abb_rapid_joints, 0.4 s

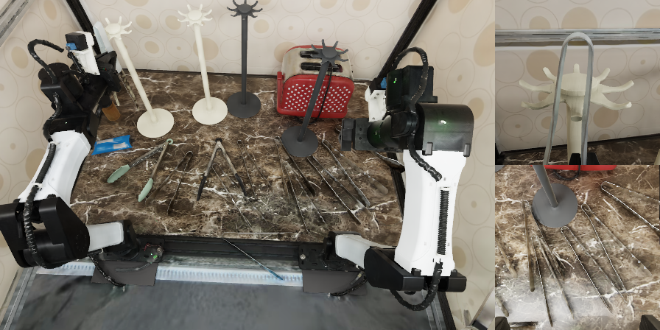R joints 1 68 102 -94 1 0, 212 -303 340, 49 1 -87, 2 -100 0, 91. L joints 11 71 56 15 21 0, 420 332 365, 99 -16 0, -16 -99 1, 3. Camera -158 -40 862, 48 0 -88, 4 -100 2
T_ROB_R: MoveAbsJ [1.1,68.1,102.2,-94.3,0.6,0.2], vmax, fine, tool0;
T_ROB_R: g_MoveTo 90.8;
T_ROB_L: MoveAbsJ [11.4,70.6,56.2,15.1,20.8,-0.4], vmax, fine, tool0;
T_ROB_L: g_MoveTo 3.0;

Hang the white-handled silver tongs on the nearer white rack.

T_ROB_L: MoveAbsJ [9.7,74.3,54.4,21.6,18.6,-1.8], vmax, fine, tool0;
T_ROB_L: g_MoveTo 0.0;
